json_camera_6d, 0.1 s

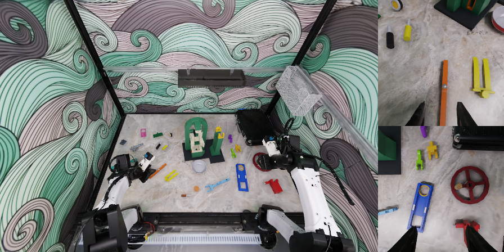R 375 172 767, -7 20 98, 99 -11 9, 60. L -209 238 864, 49 4 87, 75 50 -44, 38. Camera 887, 0 -64 -76
{"right": {"position": [0.375, 0.172, 0.767], "rotation": [-0.121, -0.973, 0.195, 0.991, -0.105, 0.088], "gripper": 0.060}, "left": {"position": [-0.209, 0.238, 0.864], "rotation": [0.448, -0.868, -0.216, 0.748, 0.496, -0.441], "gripper": 0.038}}

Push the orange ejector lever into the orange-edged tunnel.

{"right": {"position": [0.375, 0.172, 0.767], "rotation": [-0.121, -0.973, 0.196, 0.991, -0.106, 0.087], "gripper": 0.060}, "left": {"position": [-0.200, 0.251, 0.880], "rotation": [0.486, -0.848, -0.213, 0.720, 0.526, -0.453], "gripper": 0.038}}
